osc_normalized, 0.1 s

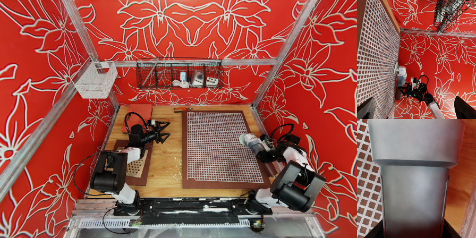R 251 -425 73, 40 11 -91, 26 -97 -1, 55. L 364 129 192, 49 -87 -7, 8 -3 100, 94. Camera -136 63 872, 65 1 -76, 0 -100 -1

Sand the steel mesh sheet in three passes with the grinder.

[0.011, 0.081, 0.006, -0.017, -0.006, 0.001, 0.72, 0.000, 0.000, 0.000, 0.000, 0.000, 0.000, -0.96]
